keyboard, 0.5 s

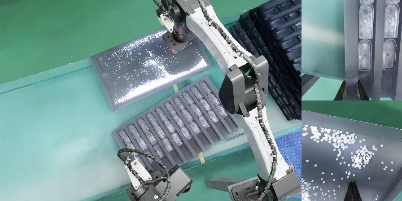R 93 832 412, 0 100 3, 82 -2 57, 1. L -23 833 -14, -19 94 28, 84 1 54, 18. Camera 860, 0 96 26, 100 0 0

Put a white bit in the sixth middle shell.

R> r7 s71 k3 e1 l2 x1 L> x2
